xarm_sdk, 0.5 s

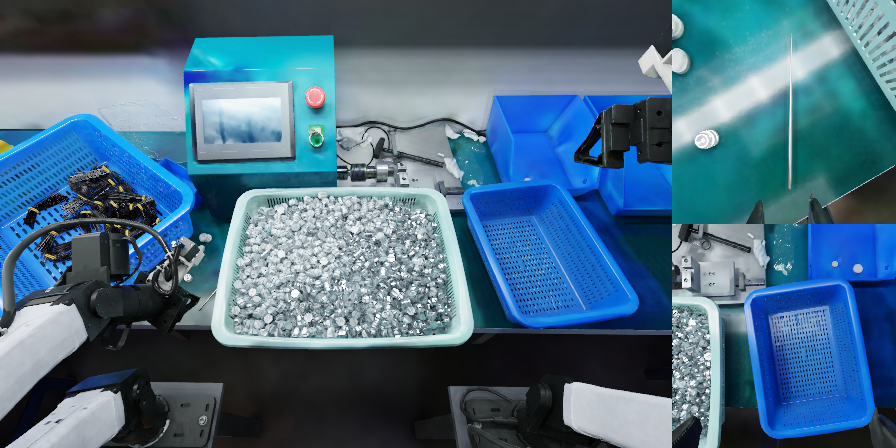R 277 -347 363, 49 -1 -87, -1 -100 0, 92. L 199 287 62, 41 -23 -88, -50 -87 0, 22. Camera -23 1 663, 54 1 -84, 1 -100 -1
right.set_servo_cartesian([277.0, -346.5, 362.8, 179.9, -29.5, -0.6])
right.set_gripper_position(850)
left.set_servo_cartesian([198.6, 287.4, 61.6, -179.7, -27.9, -30.0])
left.set_gripper_position(208)

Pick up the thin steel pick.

left.set_servo_cartesian([199.4, 283.8, 53.1, -180.6, -28.6, -30.0])
left.set_gripper_position(205)
